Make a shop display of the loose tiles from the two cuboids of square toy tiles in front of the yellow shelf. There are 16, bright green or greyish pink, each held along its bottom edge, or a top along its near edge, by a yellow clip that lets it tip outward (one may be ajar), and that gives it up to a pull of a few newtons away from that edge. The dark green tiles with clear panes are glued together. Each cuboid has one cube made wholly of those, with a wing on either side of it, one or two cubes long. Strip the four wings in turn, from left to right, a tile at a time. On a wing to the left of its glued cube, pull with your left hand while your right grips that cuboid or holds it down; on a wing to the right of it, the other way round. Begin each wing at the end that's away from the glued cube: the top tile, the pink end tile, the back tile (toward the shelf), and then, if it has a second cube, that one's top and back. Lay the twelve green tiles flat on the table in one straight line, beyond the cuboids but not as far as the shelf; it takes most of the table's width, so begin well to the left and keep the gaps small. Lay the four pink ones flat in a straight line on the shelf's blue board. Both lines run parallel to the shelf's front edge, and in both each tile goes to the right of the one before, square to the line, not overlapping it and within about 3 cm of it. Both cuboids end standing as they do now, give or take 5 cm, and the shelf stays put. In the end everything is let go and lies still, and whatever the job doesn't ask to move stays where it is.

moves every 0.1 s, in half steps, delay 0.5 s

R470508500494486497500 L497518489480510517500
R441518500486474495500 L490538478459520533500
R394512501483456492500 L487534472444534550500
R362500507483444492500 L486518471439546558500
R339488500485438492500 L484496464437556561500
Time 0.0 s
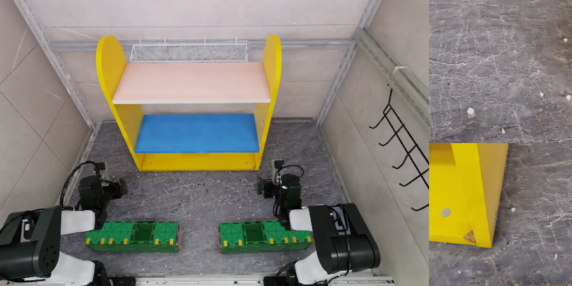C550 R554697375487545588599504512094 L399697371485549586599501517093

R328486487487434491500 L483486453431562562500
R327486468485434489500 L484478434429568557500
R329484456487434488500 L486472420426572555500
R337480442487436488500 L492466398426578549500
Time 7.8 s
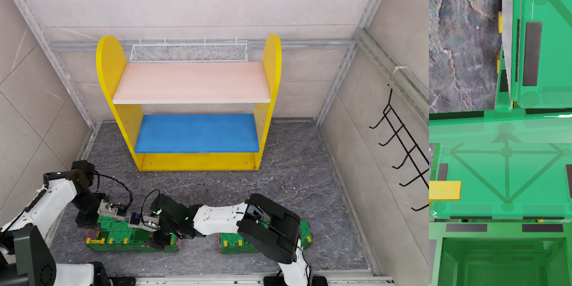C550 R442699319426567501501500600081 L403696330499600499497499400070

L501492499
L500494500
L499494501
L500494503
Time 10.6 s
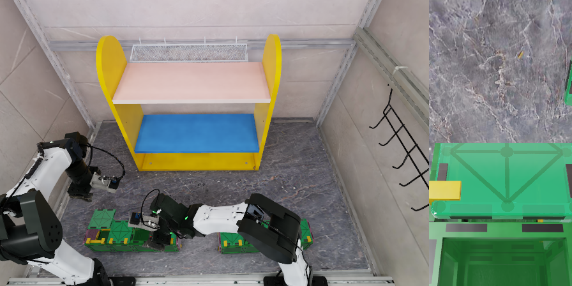C550 R442699319426567501501500600081 L392686349491600500499500400060

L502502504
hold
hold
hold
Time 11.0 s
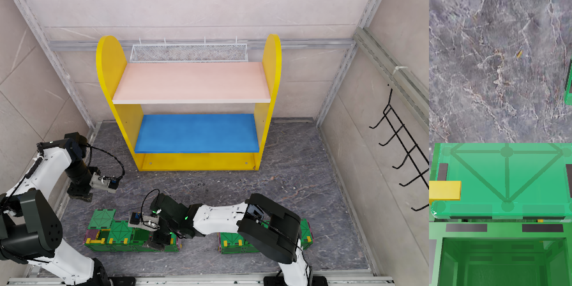C550 R442699319426567501501500600081 L391686349491600499499499400060

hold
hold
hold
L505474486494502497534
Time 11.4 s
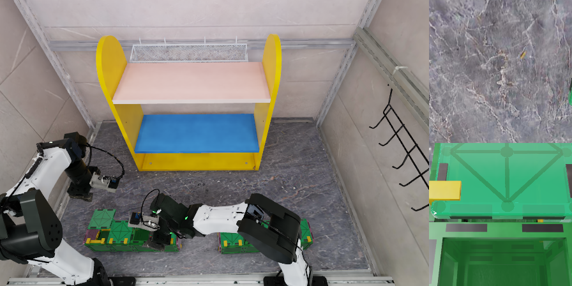C550 R442699319426567501501500600081 L391686350492600500499500400060

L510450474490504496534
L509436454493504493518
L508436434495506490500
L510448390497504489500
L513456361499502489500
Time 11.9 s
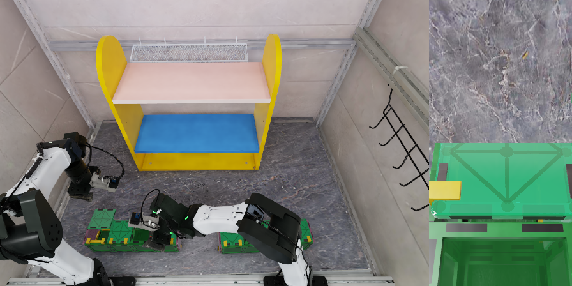C550 R442699319426567501501500600081 L392686350492600501500501400068

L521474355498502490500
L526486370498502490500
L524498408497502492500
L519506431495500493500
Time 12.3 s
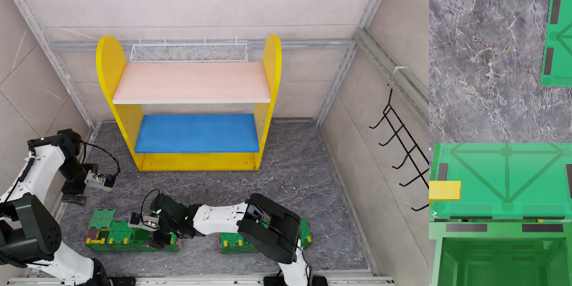C550 R442699319426567501501500600081 L391679346495600500499500400093

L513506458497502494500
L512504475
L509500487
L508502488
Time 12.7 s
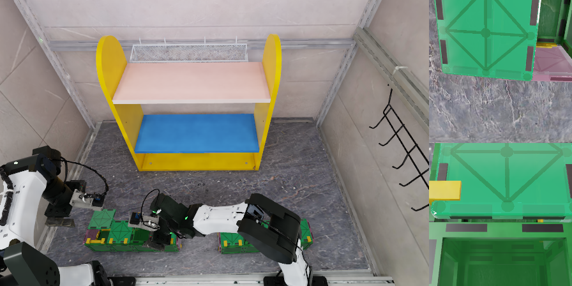C550 R442699319426567501501500600081 L393674325498600503502503400093

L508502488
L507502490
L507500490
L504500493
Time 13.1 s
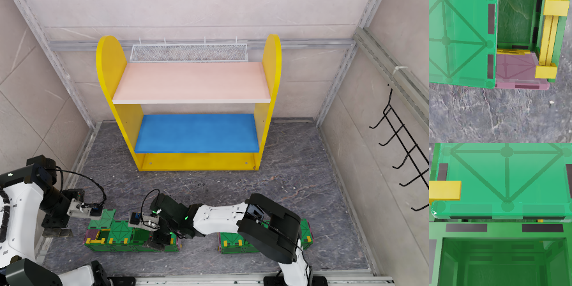C550 R442699319426567501501500600081 L394674320499600502502503400093

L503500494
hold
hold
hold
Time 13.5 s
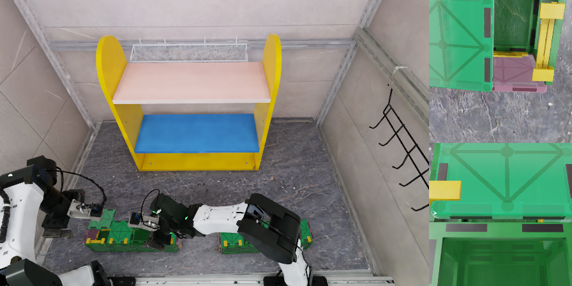C550 R442699319426567501501500600081 L394674319500600502502502400093

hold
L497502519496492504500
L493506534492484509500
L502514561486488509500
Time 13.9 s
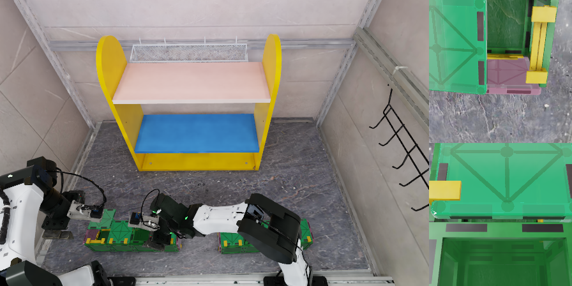C550 R442699319426567501501500600081 L395674318501600501501501400093

L508518580486492509500
L515526579493498507500
L520534567496500504500
L516532539497500503500
L514530521496500502500
L506520511
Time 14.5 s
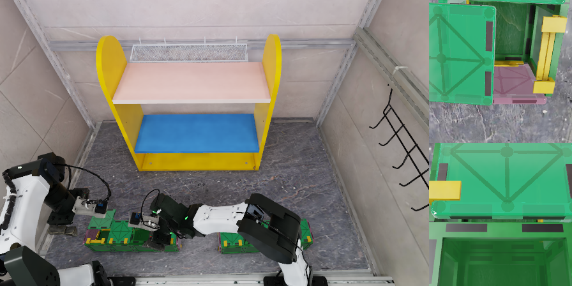C550 R442699319426567501501500600081 L396677322501600494503494400093

L503512506
L500506508
L502506507
L502506507
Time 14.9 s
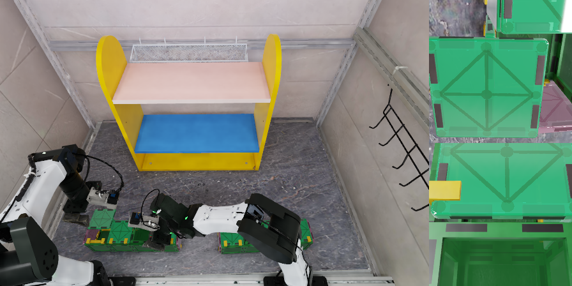C550 R442699319426567501501500600081 L400682330501599488501488401093

L502506507
L500506506
L499504504
hold
hold
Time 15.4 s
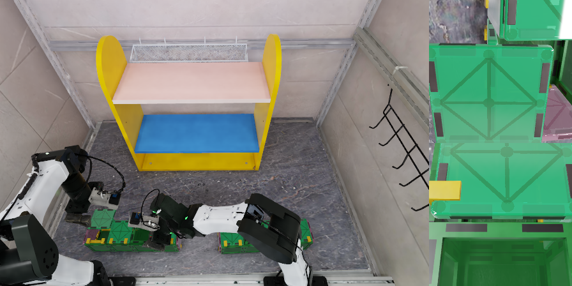C550 R442699319426567501501500600081 L400683330501599488501488401093

hold
hold
L503516503503500503500
L507532507507502504500
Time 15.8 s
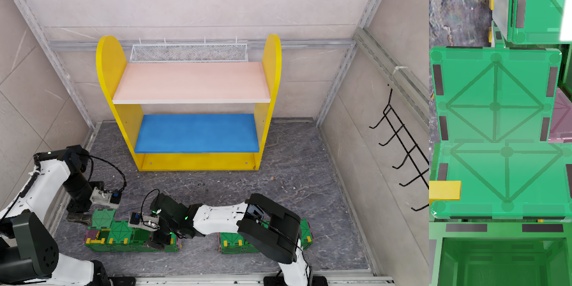C550 R442699319426567501501500600081 L401684331501599487502487401093

L507542507507502504500
L503540511509500502500
L499534513509500502500
L498534511507500504500
L499532504503500503500
L497528497499500501500
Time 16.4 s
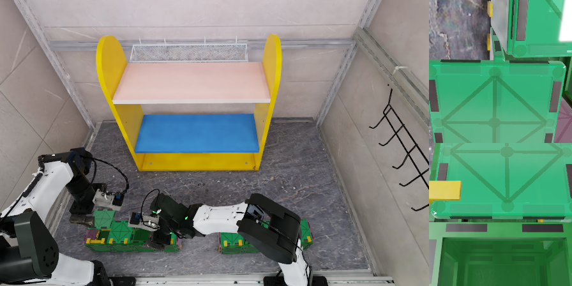C550 R442699319426567501501500600081 L402688330501599487501487401093

L497518497
L497508500
L497502503
L497500503
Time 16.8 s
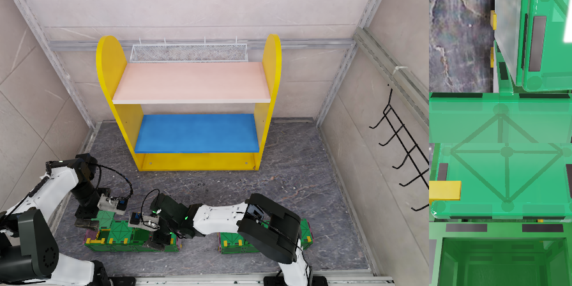C550 R442699319426567501501500600081 L403693330500599488500488401093

hold
hold
hold
L497500500500500500467
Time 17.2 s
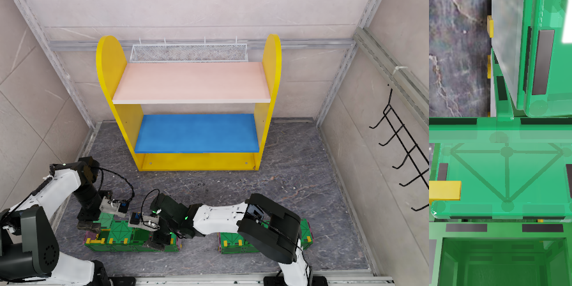C550 R442699319426567501501500600081 L403697330500599487500487401093

L497500500500500500467
L497498500500500500482
L499498499500500500490
L500498500500500500490
L500498500500500500490
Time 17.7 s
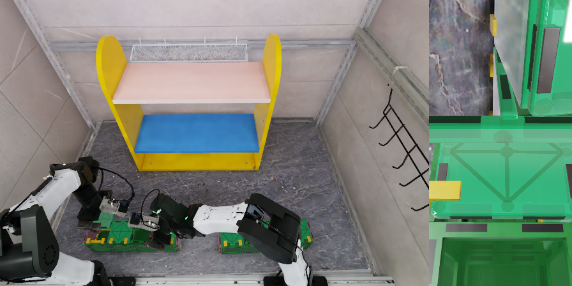C550 R442699319426567501501500600081 L403697330500599487500487401085

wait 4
L498470490496500502490
L495440479493500505490
L476424511503502508490
L460422542516502512490
L437446591526504516490
L417468625532504518490
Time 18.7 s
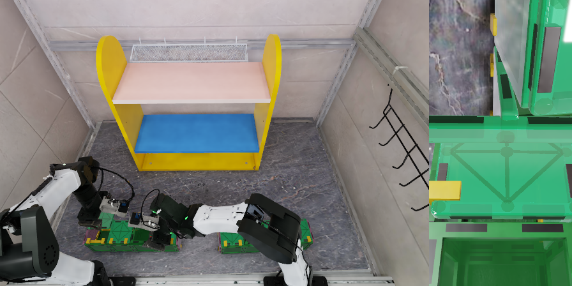C550 R442699319426567501501500600081 L403697330499599487500487401070

L402514638525506517490
L394546641519506517490
L394570626512506514490
L397580614511506512490
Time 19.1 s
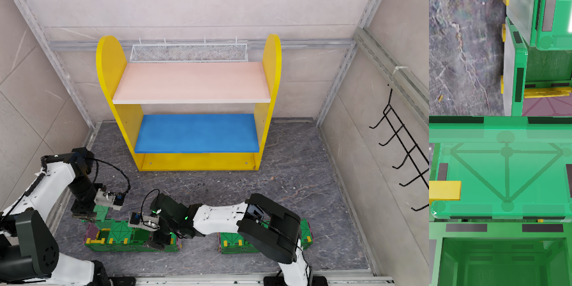C550 R442699319426567501501500600081 L399687334495600492501492400070

L407576597513504512490
L418572582515504511490
L441564557513504506490
L456562536510504507490
